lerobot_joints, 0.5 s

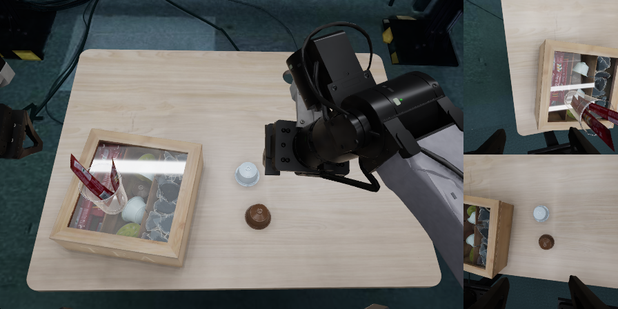R joints 25 76 83 -75 -2 26, 254 -104 240, 30 19 -93, 1 -98 -19, 65. L joints 25 87 92 -84 16 26, 281 311 235, 27 -17 -95, -7 -98 16, 66. Camera 2 1 727, 47 -4 -88, -2 -100 3
{"right_j1.pos": 24.5, "right_j2.pos": 76.3, "right_j3.pos": 82.9, "right_j4.pos": -75.2, "right_j5.pos": -1.9, "right_j6.pos": 25.8, "right_grip.pos": 71, "left_j1.pos": 24.6, "left_j2.pos": 86.7, "left_j3.pos": 91.7, "left_j4.pos": -83.9, "left_j5.pos": 16.4, "left_j6.pos": 26.2, "left_grip.pos": 72}

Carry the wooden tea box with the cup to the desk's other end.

{"right_j1.pos": 43.4, "right_j2.pos": 88.4, "right_j3.pos": 74.0, "right_j4.pos": -51.7, "right_j5.pos": -4.4, "right_j6.pos": 54.8, "right_grip.pos": 58, "left_j1.pos": 24.0, "left_j2.pos": 97.7, "left_j3.pos": 82.3, "left_j4.pos": -79.2, "left_j5.pos": 23.2, "left_j6.pos": 32.9, "left_grip.pos": 58}
